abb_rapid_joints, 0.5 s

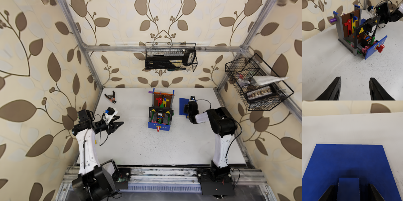R joints 13 123 57 33 19 10, 514 -244 22, 85 -14 -51, -15 -99 1, 45. L joints 27 61 53 -60 62 65, 245 265 241, 56 -70 -43, -78 -62 0, 45. Camera -127 70 889, 63 1 -78, 1 -100 -1
T_ROB_R: MoveAbsJ [12.9,122.9,57.2,32.9,18.6,10.1], vmax, fine, tool0;
T_ROB_R: g_MoveTo 45.0;
T_ROB_L: MoveAbsJ [26.9,60.6,52.9,-60.4,61.8,65.5], vmax, fine, tool0;
T_ROB_L: g_MoveTo 45.1;

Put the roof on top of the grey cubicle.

T_ROB_R: MoveAbsJ [12.3,125.1,59.6,33.4,16.9,9.7], vmax, fine, tool0;
T_ROB_R: g_MoveTo 46.2;
T_ROB_L: g_MoveTo 44.8;
